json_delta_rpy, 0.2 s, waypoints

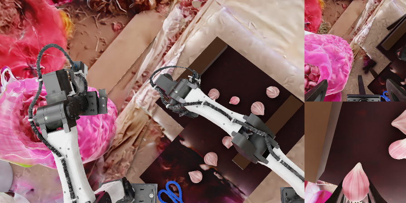R 305 99 39, 4 2 -100, -33 -95 -3, 32. L 272 361 323, 42 1 -91, 1 -100 0, 94. Camera 5 -15 1280, 25 19 -95, 3 -98 -19

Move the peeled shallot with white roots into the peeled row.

{"right": {"position": {"x": -0.2, "y": 2.7, "z": -16.2}, "rotation": {"roll": 0.1, "pitch": -0.4, "yaw": -0.8}, "grip": 0.30}, "left": {"position": {"x": -0.2, "y": -0.1, "z": 0.1}}}
